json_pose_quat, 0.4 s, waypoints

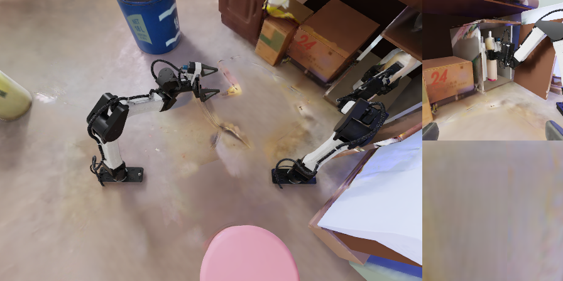R 397 -760 270, 58 -80 16, -81 -58 0, 74. L 327 -31 296, 7 -98 16, -100 -7 -2, 93. Camera -169 -15 974, 34 0 -94, 1 -100 0
{"right": {"position": [0.397, -0.760, 0.270], "rotation": [0.348, 0.576, -0.294, 0.678], "gripper": 0.074}, "left": {"position": [0.327, -0.031, 0.296], "rotation": [0.516, 0.468, -0.446, 0.562], "gripper": 0.093}}

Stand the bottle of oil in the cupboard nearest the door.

{"right": {"position": [0.391, -0.751, 0.275], "rotation": [0.347, 0.543, -0.288, 0.708], "gripper": 0.033}, "left": {"rotation": [0.516, 0.469, -0.446, 0.561], "gripper": 0.094}}
